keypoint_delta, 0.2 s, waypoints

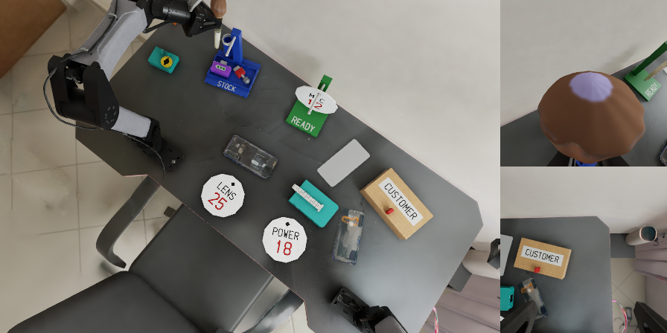R 530 638 -62, 29 88 37, 78 0 -62, 92. L -93 739 541, 78 60 20, 37 -18 -91, 19. Camera 952, 0 98 19, 100 0 0

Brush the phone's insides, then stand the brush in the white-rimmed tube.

R500500500 L499519536517465513537449483
